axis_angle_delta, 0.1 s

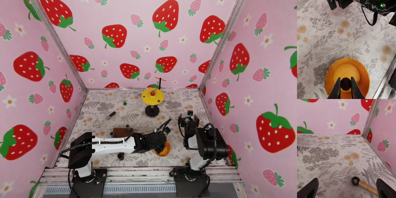R 361 -352 108, 95 -22 -23, -20 -97 11, 95. L 162 -144 129, 38 -54 -75, -80 -60 3, 17. Camera -126 -56 898, 64 0 -77, -1 -100 -1

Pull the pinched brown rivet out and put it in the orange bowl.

right position: 0.0 0.0 0.0
left position: -0.3 0.2 -2.1; rotation: 0.54 -0.34 0.77 2.7; gripper: 1.3
